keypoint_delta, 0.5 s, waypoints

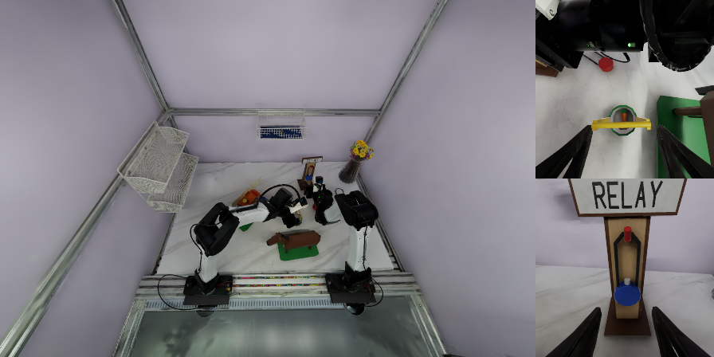R 260 796 625, -15 10 98, 99 1 15, 63. L 152 801 419, 68 71 20, 28 0 -96, 83. Camera 892, 1 77 63, 100 -1 0

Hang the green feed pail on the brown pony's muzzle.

R499500500497502499506502499 L514502506506498501500496508
